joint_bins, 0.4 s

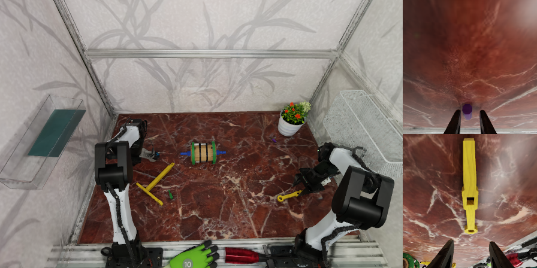R joints -23 97 64 -70 -16 52, 235 -353 62, -10 34 -94, -97 -25 1, 41. L joints 4 126 94 -58 -20 89, 407 386 17, -3 33 -94, -100 -9 0, 22. Camera -124 66 885, 63 -1 -78, -1 -100 1

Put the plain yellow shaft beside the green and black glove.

128 129 128 127 127 128 112 125 120 134 113 133 118 59
